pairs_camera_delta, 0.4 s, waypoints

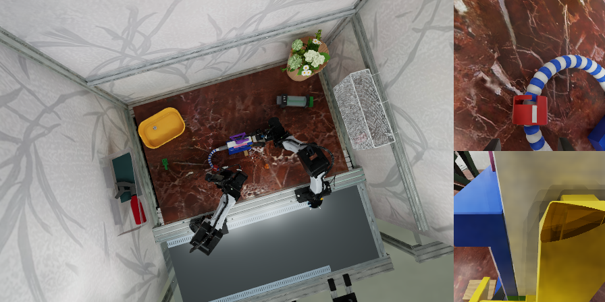R 117 -50 1330, -93 28 23, -28 -96 5, 41. L -43 116 1310, -43 -43 79, 34 -89 -30, 44. Camera 1378, 0 -5 -100

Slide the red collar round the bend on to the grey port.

R: position x=+0 y=+0 z=+0 rotation rx=-0.3 ry=+0.0 rz=-0.3 grip=-11 | L: position x=-4 y=-1 z=-4 rotation rx=+0.3 ry=-2.1 rz=-1.0 grip=+1
